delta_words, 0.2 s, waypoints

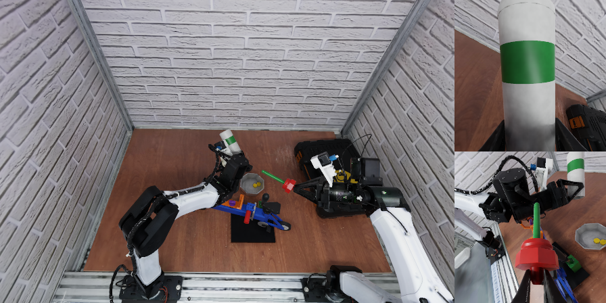R 230 605 343, -88 37 30, 46 51 72, 13. L 49 708 548, 14 33 93, 83 -55 7, 47. Camera 891, 1 78 63, 100 -2 0

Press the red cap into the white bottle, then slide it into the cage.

R right 0 close 13 L right 9 up 65 near 24 tipaway 10 ccw 2 tipright 21 close 44
